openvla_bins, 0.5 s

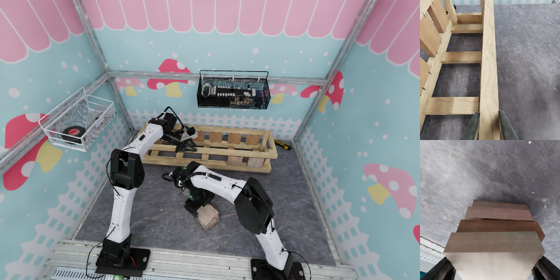R -34 308 743, 14 79 60, 67 -52 53, 77. L -78 43 862, 83 43 35, -9 72 -69, 19. Camera 824, 1 -70 -72

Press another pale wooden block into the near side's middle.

126 107 115 150 124 144 99 128 128 128 128 128 128 0
